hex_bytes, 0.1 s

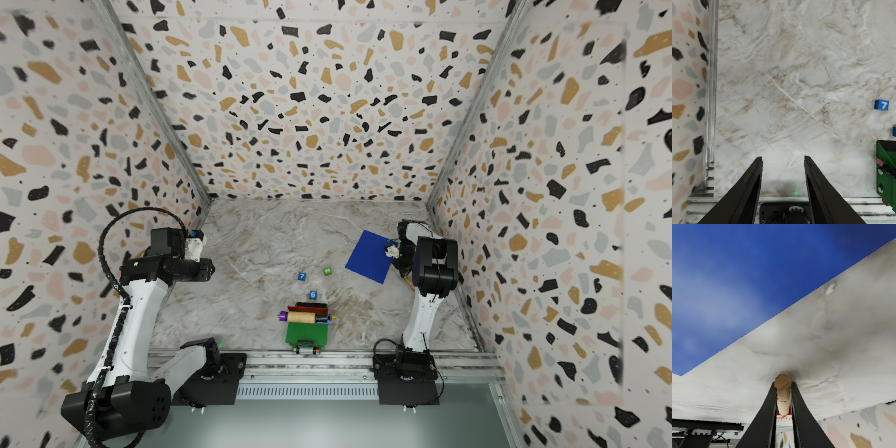R 310 856 460, 13 97 -21, 86 0 51, 14. L -387 674 366, 0 87 48, 100 -1 1, 43. Camera 872, 3 76 64, 100 -4 0

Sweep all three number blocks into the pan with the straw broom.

7EA8037A9800800800FFF800800800800800800886
